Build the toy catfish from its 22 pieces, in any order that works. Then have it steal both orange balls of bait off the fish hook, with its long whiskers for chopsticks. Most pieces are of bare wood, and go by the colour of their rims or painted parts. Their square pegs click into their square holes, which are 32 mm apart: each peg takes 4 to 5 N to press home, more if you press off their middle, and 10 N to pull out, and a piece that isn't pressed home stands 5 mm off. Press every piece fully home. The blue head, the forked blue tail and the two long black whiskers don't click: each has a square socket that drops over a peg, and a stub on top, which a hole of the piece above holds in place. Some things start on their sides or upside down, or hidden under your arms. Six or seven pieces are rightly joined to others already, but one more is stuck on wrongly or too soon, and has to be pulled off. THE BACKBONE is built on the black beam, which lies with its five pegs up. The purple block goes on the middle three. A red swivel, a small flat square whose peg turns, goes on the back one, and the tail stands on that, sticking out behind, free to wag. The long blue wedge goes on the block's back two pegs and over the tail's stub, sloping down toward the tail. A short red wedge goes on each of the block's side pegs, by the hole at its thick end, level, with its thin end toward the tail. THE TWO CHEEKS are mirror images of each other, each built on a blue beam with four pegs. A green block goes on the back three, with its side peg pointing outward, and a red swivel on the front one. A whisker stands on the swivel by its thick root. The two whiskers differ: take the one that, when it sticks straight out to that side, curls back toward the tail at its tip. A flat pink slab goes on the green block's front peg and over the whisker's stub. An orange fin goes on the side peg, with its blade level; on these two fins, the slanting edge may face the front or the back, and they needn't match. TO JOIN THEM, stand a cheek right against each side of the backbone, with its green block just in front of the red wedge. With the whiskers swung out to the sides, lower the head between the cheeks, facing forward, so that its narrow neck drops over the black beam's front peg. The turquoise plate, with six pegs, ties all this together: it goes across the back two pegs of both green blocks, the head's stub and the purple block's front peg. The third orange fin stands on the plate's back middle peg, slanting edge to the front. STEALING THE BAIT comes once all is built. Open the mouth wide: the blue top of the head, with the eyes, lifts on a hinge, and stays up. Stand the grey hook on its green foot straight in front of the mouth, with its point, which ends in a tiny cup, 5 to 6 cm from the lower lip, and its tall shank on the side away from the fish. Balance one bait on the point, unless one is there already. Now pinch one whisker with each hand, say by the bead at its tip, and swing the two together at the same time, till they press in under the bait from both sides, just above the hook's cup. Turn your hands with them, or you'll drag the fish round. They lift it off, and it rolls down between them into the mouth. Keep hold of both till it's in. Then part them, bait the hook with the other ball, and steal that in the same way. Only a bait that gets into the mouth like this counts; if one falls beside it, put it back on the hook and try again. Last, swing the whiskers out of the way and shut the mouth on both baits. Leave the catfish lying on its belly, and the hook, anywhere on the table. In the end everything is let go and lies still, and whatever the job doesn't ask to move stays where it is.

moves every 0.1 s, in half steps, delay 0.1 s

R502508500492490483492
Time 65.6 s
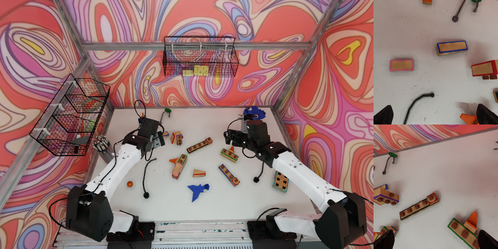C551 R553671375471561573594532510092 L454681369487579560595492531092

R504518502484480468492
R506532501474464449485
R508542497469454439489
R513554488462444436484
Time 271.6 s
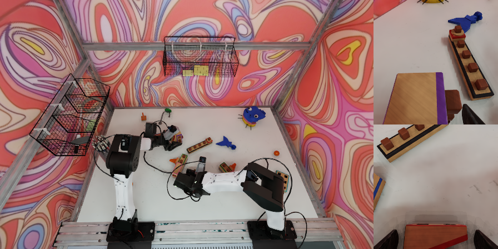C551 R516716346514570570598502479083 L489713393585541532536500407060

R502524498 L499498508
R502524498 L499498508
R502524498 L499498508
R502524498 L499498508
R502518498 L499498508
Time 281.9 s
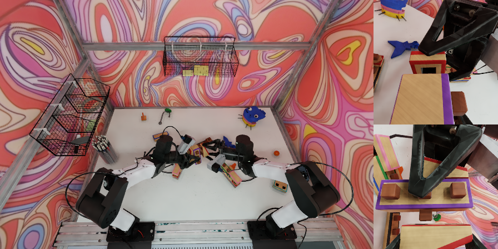C551 R518683360408522531486405529063 L512687352590537525537468413042

R496494500
R498494500
R498494500
R498494500
R498494500
R498494498
R498494500
R498494500
R498492500
R498492500
R498494498
R498492500
R498492500
R498492500
R498492500
R498492500
R498492500
R498492500
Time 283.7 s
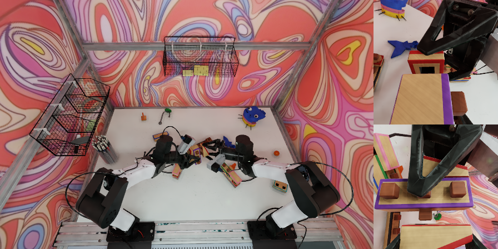C551 R518683360408523531486405529063 L512687352590537525537467413042

R498490500
R498490500
R498490500
R498490500
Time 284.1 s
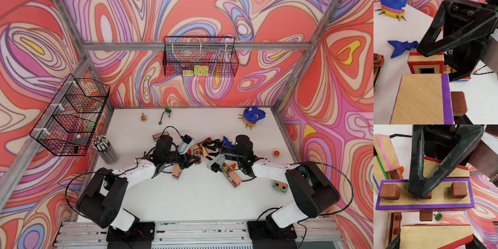C551 R518683360408523531486405529063 L512687352590537525537467413042

R500490502
R500490502
R500490502
R500490502
R500490502
R498490500
R498490500
R498494500
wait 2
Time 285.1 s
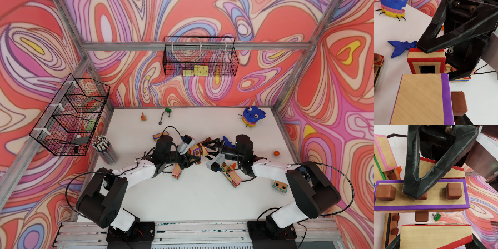C551 R518682360408523531487405529063 L512687352590537525537467413042

hold
R496498496
R496500496
R494498497
R494498497
R491498495
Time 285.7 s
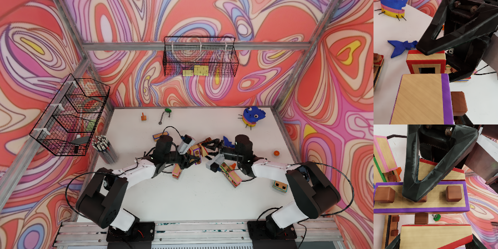C551 R517682360408523531486405529063 L512687352590537525537467413042

R487498493
R485498492
R487500493
R482498484500494502490 L506488503506502497490
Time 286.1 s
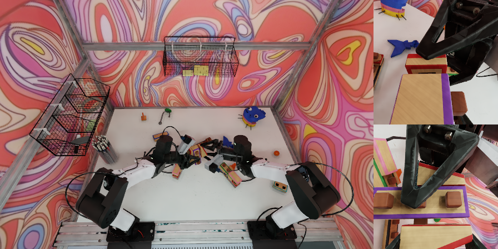C551 R516682359408523532486405529063 L512688352589537525538467413042

R476496471498486504490 L511480505509504495490
R469494457499478506490 L515470506513504492490
R463492446497472506490 L519462508517506490490
R460490436497466508490 L523454509521506488490
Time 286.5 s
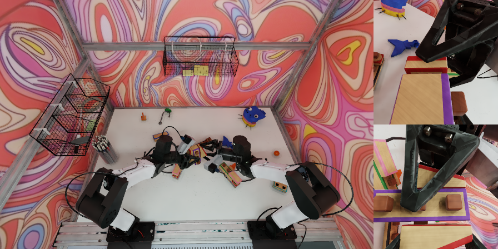C551 R515682359408523531486405529063 L512688352590537524537467413042

R457488426495460509490 L528444513525506487490
R457488426495462509490 L526446513525506487490
R459488426495462509490 L526446513525506487490
R465490442497468508490 L521456512521506489490
R473492455497476506490 L517464510517504490490
R473492455497476506490 L517464510517504490490
R478494464498480504490 L513472509513504492490
R483496472498484504490 L511478507511502495490
R485496478500488504490 L509482507509502495490
R488496479500488504490 L509482507507502495490
R490496485500492502490 L507486505508502497490
R493498489500494502490 L505490505506500497490
R495498495502496502490 L502494504504500498490
R500498500502500502490 L500498504502500500490
R500498502 L500498502
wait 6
R500498500502500500515
R500500500502500500515
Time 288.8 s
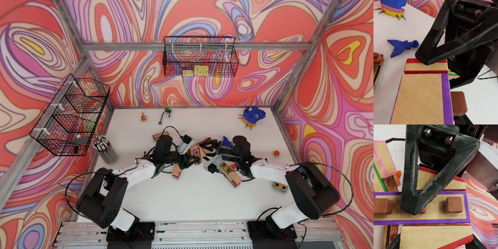C551 R515682359408523532486405529063 L512688352590537525537467413042

R500500500502500500514
R500504498
R502506498
R502508498
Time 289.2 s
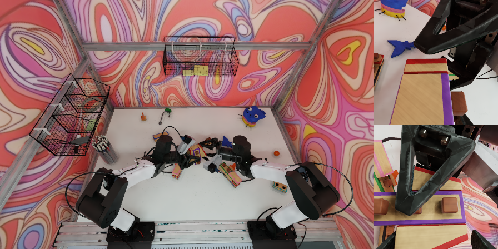C551 R514681359408521532487405527077 L512687352590537525537467413042

R523496489
R544484481500500500500
R562480477486502502500
R572484479472506501500 L500504500
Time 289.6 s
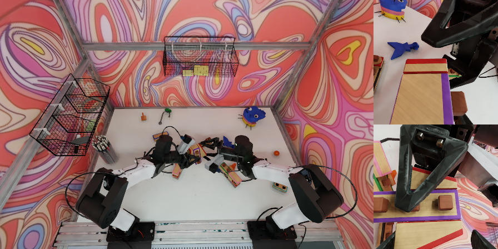C551 R519678358408520533489404527077 L512686352590535525536469412042

R551488502444512507500 L498510500494498503490
R530492519425518511500 L496516500492498503490
R510502533405524513500 L497510529490480501490
R504518536393528513500 L497504557488462497490
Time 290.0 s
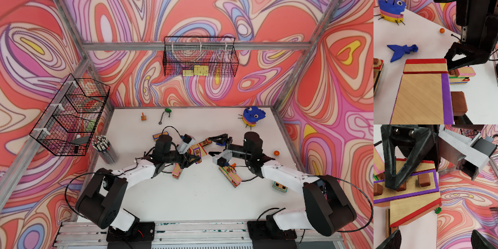C551 R524671361409522535498413549077 L512686352590535525536469412042

R506534536384532510505 L499494595486438487490
R510542537382538508505 L500484623486422480490
R512538537384542510505 L498478639486414467490
R514534537384546510500 L493468648489410457490
